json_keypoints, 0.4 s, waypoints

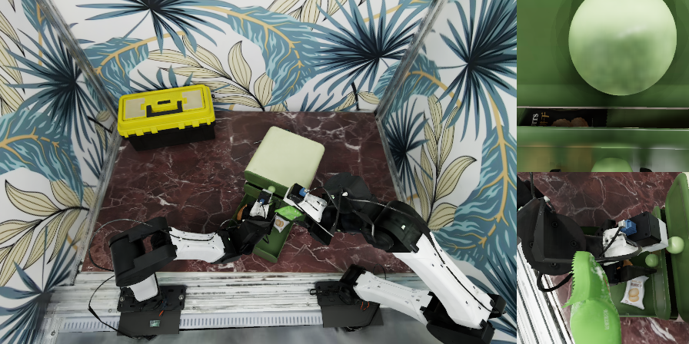R 139 -125 305, 30 60 -74, 89 -45 0, 9. L 264 -55 109, 84 -39 -37, -43 -90 -2, 44. Camera -111 -10 962, 50 -2 -86, -3 -100 1
{"right": {"points": [102.0, -196.8, 393.7, 125.4, -118.5, 304.6, 151.7, -131.7, 304.6]}, "left": {"points": [163.1, -7.9, 153.3, 250.5, -83.6, 108.2, 277.8, -26.2, 109.6]}}

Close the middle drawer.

{"right": {"points": [102.1, -196.5, 394.1, 126.2, -119.8, 304.0, 149.9, -131.9, 304.0]}, "left": {"points": [167.9, -13.4, 156.9, 253.7, -92.0, 113.8, 282.3, -35.5, 114.1]}}
